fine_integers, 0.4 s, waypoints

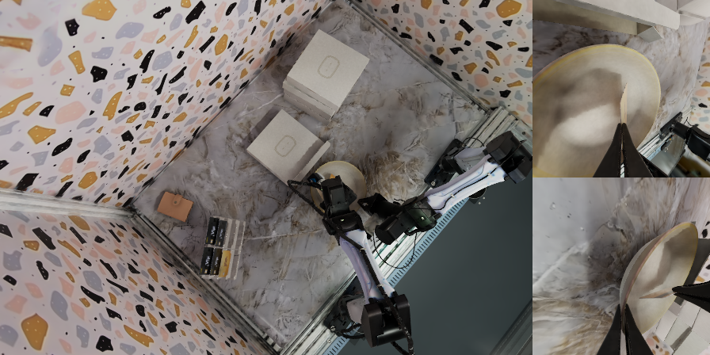R 173 9 60, 59 6 -81, 80 10 59, 5. L 259 31 89, 12 -53 -84, -10 -85 52, 1. Camera 367 282 1164, 10 -13 -99, -79 -62 0
17280,930,5973,17500,19782,6330,510,25931,3079,8852,25736,-873,1893,107

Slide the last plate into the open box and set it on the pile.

17222,947,5910,17596,19815,6278,0,26013,2884,9040,25590,-1127,1997,0
